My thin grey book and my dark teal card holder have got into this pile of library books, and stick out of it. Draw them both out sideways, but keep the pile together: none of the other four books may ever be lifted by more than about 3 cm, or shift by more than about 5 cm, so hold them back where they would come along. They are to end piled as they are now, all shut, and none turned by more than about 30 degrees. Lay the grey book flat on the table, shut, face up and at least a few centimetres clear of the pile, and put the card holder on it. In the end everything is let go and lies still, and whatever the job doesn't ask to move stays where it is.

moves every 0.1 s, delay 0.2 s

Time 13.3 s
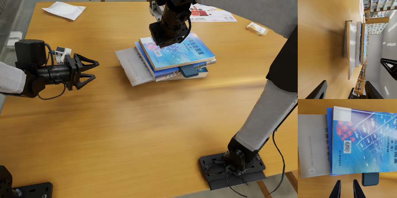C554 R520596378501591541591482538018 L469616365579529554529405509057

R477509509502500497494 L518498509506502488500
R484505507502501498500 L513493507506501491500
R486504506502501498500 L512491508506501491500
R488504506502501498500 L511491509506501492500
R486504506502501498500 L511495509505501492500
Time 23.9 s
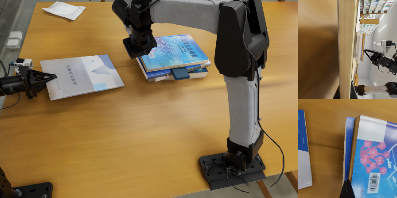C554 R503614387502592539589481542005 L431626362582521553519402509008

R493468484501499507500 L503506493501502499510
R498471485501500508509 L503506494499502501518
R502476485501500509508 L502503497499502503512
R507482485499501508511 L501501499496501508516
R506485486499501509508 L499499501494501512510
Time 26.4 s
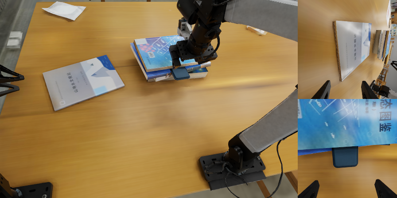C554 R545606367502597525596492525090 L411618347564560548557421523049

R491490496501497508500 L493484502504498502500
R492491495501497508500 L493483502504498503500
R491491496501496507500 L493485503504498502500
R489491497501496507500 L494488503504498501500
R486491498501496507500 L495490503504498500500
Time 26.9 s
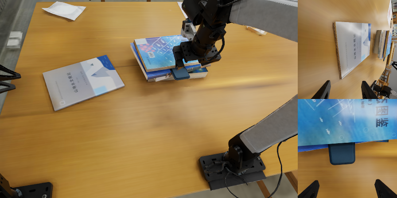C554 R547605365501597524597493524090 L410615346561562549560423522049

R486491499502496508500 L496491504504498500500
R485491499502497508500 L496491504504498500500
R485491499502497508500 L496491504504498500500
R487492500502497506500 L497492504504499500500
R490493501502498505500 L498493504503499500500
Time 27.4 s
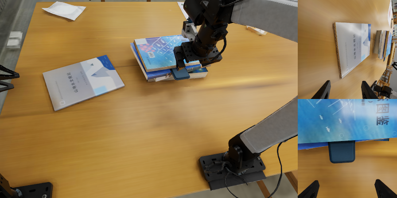C554 R546604365498597524597496526090 L409614346561562550560423522049

R493495502502499503500 L499495504
R495496503 L500497503
R497497502 L500498503
R498498502 L500499502
R499498501
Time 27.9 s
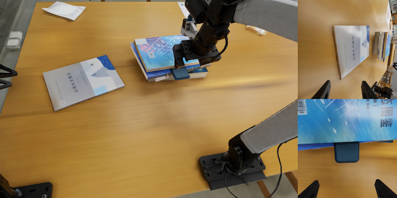C554 R545604365495597525596499526090 L409613346560561551561423521049

R499498501
R500498501
hold
hold
hold
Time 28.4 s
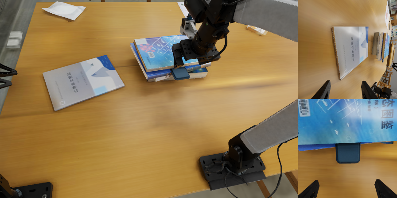C554 R544603365494597525596499527090 L409613347560561552560423521049

hold
R500504501
R500508503
R499518507
R499529511
R500538511
R501541510497500498500
R501536509
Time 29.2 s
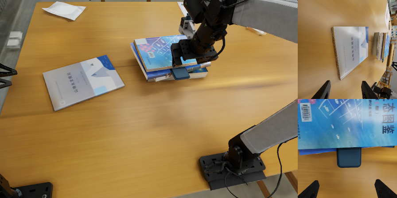C554 R543607368493596527596499527090 L409613347560561552560423521049

R502528508
R503524506499500499494
R504524504498501499494
R504525502497501499500
R504525501497501499500
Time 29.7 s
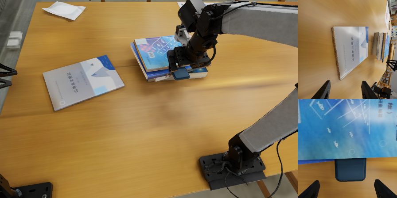C554 R542614370493596528596499527085 L409613347560561552560423521049

R505524500497501498500
R505523499497501498500
R505522499496501498500
R506520498496500498500
R506518498496500498500
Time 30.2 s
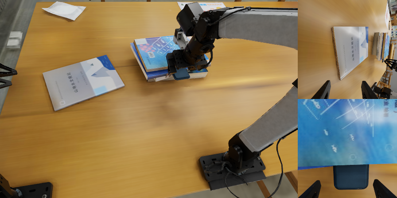C554 R541617371492595529596499527085 L409613347560561552560423521049

R506517497496501498500
R506516497496501498500
R507516496496501498500
R507516496496501498500
R506514496496501498500
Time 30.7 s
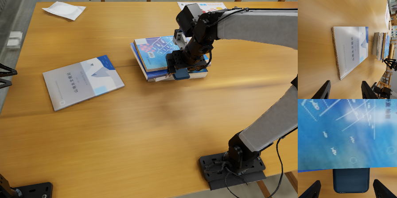C554 R541618372493595529596499527085 L409613347560561552560423521049

R503508498
R501502499
hold
hold
hold
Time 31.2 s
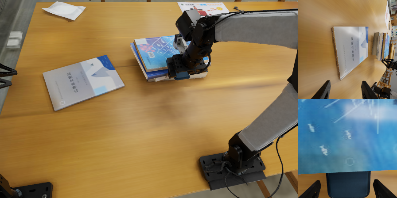C554 R543622371495597526596498527085 L409613347560561552560423521049

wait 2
R500499500500500500460
R500499500500500500460
R500499500500500500460
R499499500500500500460
R499499500500500500460
R499499500500500500460
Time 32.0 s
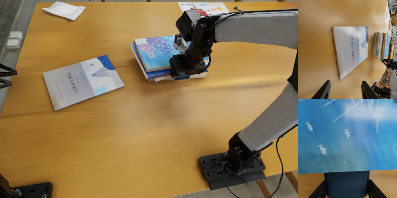C554 R543622371495597526596498527064 L409613347560561552560423521049

R500498500499500500490
R500498499498500500490
R500496498495500499490
R500494499492500498490
R500492497489500497490
R501492494487500497490
R503492488488499497490
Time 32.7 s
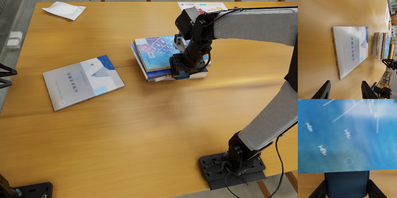C554 R543621371497598520596498526064 L409613347560561552560423521049

R504493482489499498490
R507494473493499499490
R508496466494499499490
R511496456495499499490
R513496452495500499490
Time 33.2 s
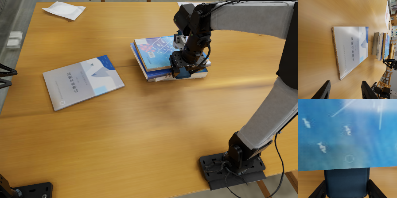C554 R545620366499599512596498526064 L409613347560561552560423521049

R507492453496500500490
R501487457497500500490
R492479467
R487474471
R484472476498502499490
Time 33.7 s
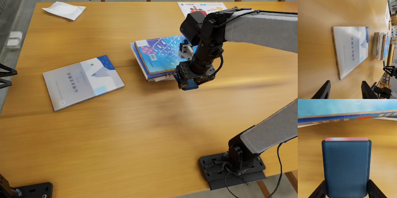C554 R546616352498600510596499528064 L409613347560561552560423521049

R483468482
R488473487500503500490
R494480489499503499490
R499488492499503499490
R501492494
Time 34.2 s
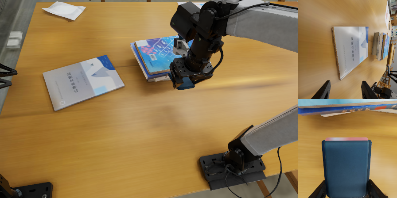C554 R539607346498600508596500529064 L409613347560561552560423521049

R500494497
R500494498
R499494498
R499494499
R499495499
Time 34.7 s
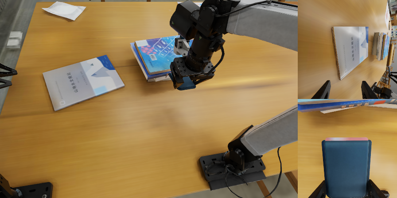C554 R540607345499600506596500527064 L409613347560561552560423521049

R500496500
R500497500
hold
hold
hold
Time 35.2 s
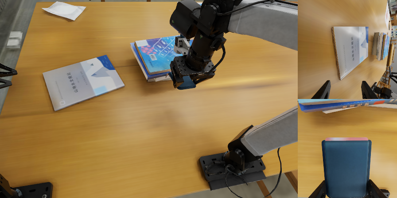C554 R539605345498600507596500527064 L409613347560561552560423521049

hold
R496501503
R490501504501498500490
R476501508502496501490
R465503513503494501490
R471505512502496500490
R469505514503496501490
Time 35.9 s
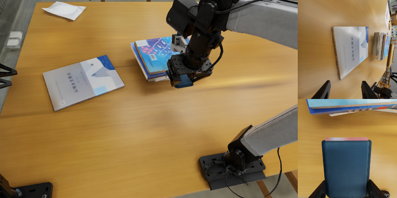C554 R534604345497600509595500531064 L409613347560561552560423521049

R466504515504496501490
R465504515504496501490
R461505516504495501490
R461505517504495502490
R468505515503496501490
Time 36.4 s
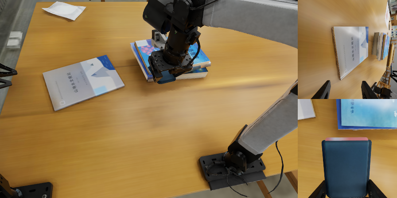C554 R521604349495599513593500538064 L409613347560561552560423521049

R466506515504496501490
R463506516504495501490
R471506513503496501490
R469507514503495501490
R469507514503495501490
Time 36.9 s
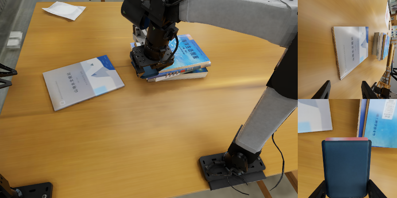C554 R507603354491598517590500544064 L409613347560561552560423521049

R462509516504494500490
R460513515503494500490
R461520515503495500490
R463525515502496500490
R464529515
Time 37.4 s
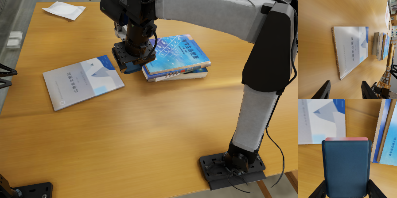C554 R492605358489597521587500549064 L409613347560561552560423521049

R463531515
R464531515
R465530514
R468529513
R470528512
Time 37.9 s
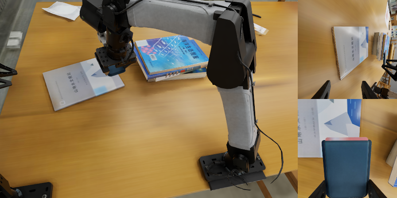C554 R479614363488597521586499551064 L409613347560561552560423521049

R474527510
R477527509
R481526507
R483526506
R486526505499501497490
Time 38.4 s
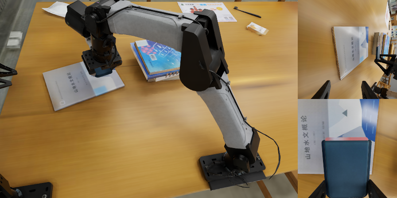C554 R469620366486597522586500551064 L409613347560561552560423521049

R487525505499501497490
R490527504498501497490
R493528503498501497490
R497532501498500497490
R498535501498500497490
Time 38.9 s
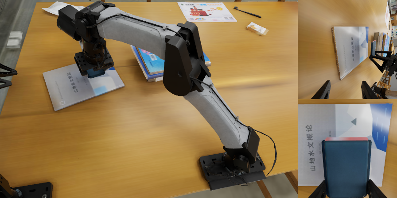C554 R463625368486597522586500551064 L409613347560561552560423521049

R498536501
R498538501
R499536500
R498530501
R497524501
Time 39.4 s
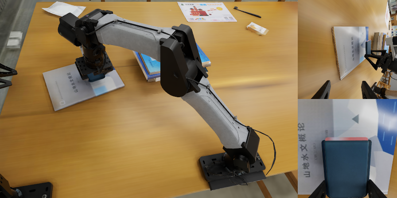C554 R463630368488597522586500551064 L409613347560561552560423521049

R498522501
R499522500
R500522500
R501520499499500497524
R502514499499500498524
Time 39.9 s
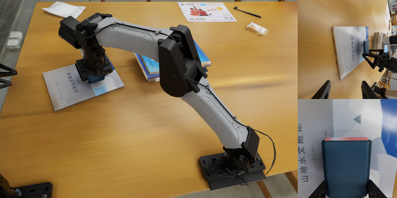C554 R462634369488597522586500551065 L409613347560561552560423521049

R500505500500500499521
R499502499
R498502499
R500502498
R500497497
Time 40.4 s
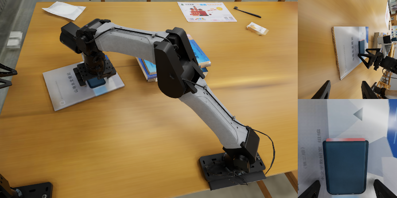C554 R463636369489597522586498551086 L409613347560561552560423521049

R501493496
R503485494
R505478492500500501500
R508473490
R510468489501498502500
R510463490502498502500
R510459493504498504500
R509456496505498505500
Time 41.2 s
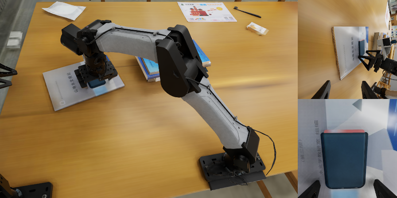C554 R466635365491598520586497551086 L409613347560561552560423521049

R510455496506497506500
R509453498507497507505
R510453497507497506505
R511451497508496506500
R513451496508496506500
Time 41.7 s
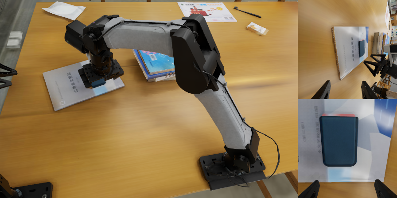C554 R471628362489597522585498552090 L409613347560561552560423521049

R514453496508496506500
R513454497508497506500
R510460500508497505500
R507465501507498504500
R504472502506498503500
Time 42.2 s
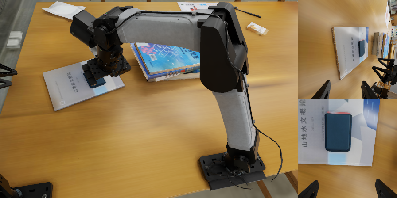C554 R476618358484595526583499555090 L409613347560561552560423521049

R503476503505499503500
R503478503504499503500
R503477503504499503500
R503476503504499503500
R503475503504499503500
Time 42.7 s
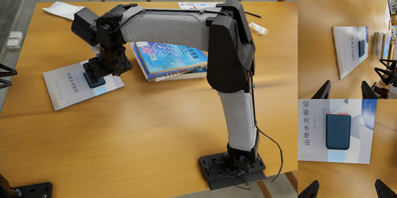C554 R477617358484595527583499556090 L409613347560561552560423521049

R503478503504499503500
R503486503503500501500
R502496502
R502503501
R501505501
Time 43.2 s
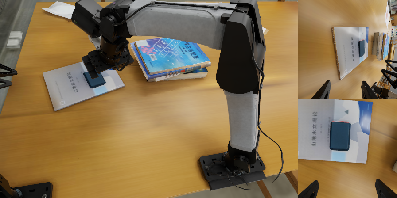C554 R477610359480593531582499557090 L409613347560561552560423521049

R500504501
R499504501
R499504501
R499503501
R499503501
R498503501
R499503500
R499502500
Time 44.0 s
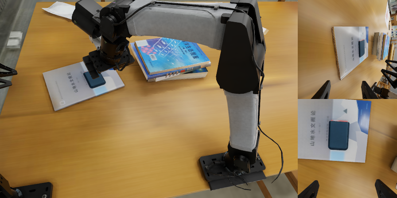C554 R477610359481593530583499556090 L409613347560561552560423521049

hold
hold
hold
hold
hold
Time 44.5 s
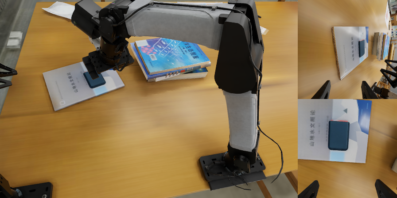C554 R477611359481593530583498556090 L409613347560561552560423521049

hold
hold
hold
hold
hold
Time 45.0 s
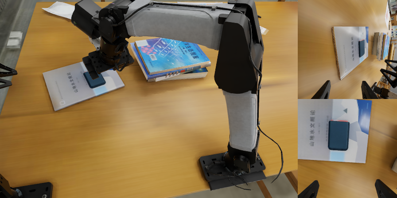C554 R477611359481593530583498556090 L409613347560561552560423521049

hold
hold
hold
hold
hold
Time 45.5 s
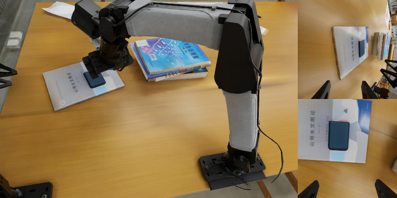C554 R477611359481593530583498556090 L409613347560561552560423521049

done
